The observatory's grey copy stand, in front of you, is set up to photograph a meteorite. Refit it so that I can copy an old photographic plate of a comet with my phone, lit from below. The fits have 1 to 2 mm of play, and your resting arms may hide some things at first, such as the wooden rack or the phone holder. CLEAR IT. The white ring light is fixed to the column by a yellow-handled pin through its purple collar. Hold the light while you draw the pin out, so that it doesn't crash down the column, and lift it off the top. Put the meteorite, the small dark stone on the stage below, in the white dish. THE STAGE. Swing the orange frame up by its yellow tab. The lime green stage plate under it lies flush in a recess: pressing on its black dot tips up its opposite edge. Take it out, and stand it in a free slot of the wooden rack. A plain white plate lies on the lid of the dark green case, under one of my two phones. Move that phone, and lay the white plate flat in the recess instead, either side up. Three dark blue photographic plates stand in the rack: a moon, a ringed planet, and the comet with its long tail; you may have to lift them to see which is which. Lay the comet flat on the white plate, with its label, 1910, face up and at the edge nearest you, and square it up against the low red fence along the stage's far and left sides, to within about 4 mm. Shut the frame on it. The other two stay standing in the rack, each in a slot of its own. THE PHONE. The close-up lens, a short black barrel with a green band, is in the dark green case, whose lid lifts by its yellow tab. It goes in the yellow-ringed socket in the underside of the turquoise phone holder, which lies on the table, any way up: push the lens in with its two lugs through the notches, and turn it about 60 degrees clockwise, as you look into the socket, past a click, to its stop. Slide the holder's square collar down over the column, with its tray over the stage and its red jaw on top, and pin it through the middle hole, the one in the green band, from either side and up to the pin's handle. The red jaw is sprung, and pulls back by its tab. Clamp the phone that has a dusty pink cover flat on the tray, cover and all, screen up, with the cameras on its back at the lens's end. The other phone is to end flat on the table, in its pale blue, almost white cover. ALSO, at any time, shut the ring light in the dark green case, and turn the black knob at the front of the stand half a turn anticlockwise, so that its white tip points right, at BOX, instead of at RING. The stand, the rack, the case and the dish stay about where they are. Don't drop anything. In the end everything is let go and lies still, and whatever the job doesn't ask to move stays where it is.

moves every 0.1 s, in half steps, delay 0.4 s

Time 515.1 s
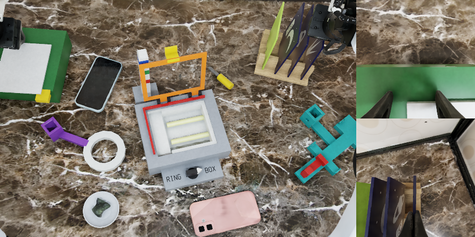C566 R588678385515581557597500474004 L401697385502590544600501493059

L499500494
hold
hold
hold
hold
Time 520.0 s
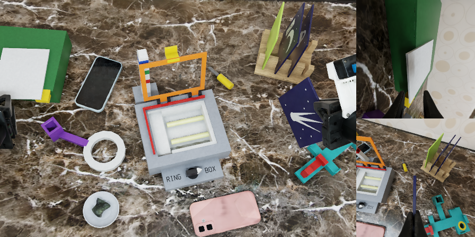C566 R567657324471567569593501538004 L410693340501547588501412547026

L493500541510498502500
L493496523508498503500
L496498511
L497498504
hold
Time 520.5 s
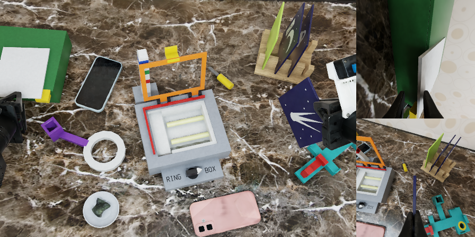C566 R567657324471567569593501538004 L412700346503549587501413549026

L498498501498498501483
L499494503498498501483
L499484503498498501491
L499482498
L500476496
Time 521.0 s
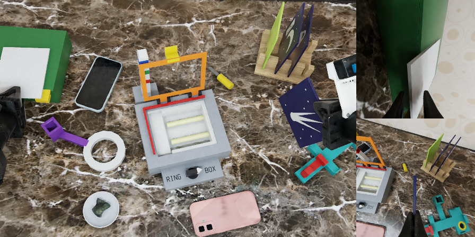C566 R567657324471567569593501538004 L411699348503546589501411546022

L500472496
L500472496
L499472498
L500472500
L499472503
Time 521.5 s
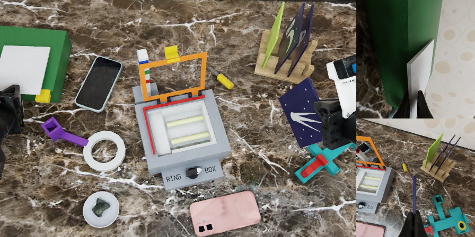C566 R567657324472567569593500538004 L411695349502546589501411546010

L500470504
L501470506
L501468506
L500468504
L500476500
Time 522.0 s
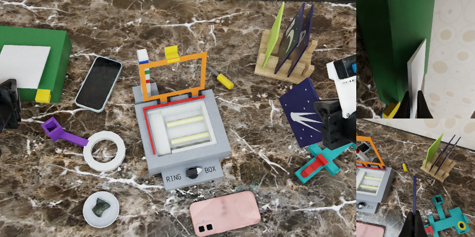C566 R567657324472567569593500538004 L411690350502546589501411546010

L501486497
L500494496
L500494496
L499492498500500500490
L499490498500500500490
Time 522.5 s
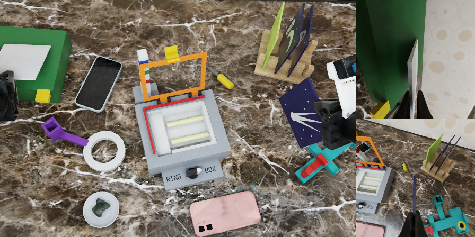C566 R567657324472567569593500538004 L411685352502547588501412547010

L499490498500500500495
L500500496
L500506496
L500506496
L499506498
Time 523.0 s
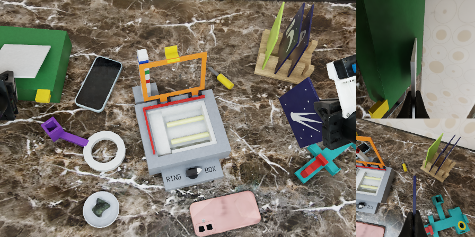C566 R567657324472567569593500538004 L411684352502546589501411546004

L499506498
L499506498
L501506497
L501506497
L501506497
L499506498
L501506497
L501506497
L501506497
L501506497
L501506497
L501506497
L501506497
L501506497
L501506497
L499506498
L499506498
L499506498
L501506497
L501504497
L501506497
L501504497
L501504497
R489498481506484504497 L501486497
R477494462513468509497 L501466497
R462490436519448515497 L509452473500508500497
R451490421520436519497 L519440453502516499496
R440492418519428522497 L542446422508534498496
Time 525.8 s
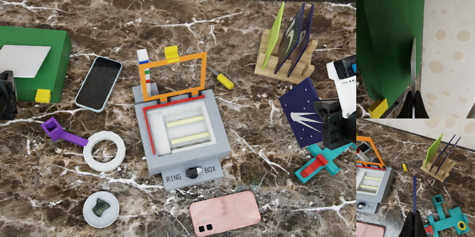C566 R567657324471566569592500538004 L411683352502547588501412547004

R433494417520426524497 L558456399513546498496
R436496422517432525497 L580474390512562497496
R440494427516438523497 L600476394513572496496
R449492436513448523497 L617472406515582495496
R458492445510456522497 L629472409517588494496
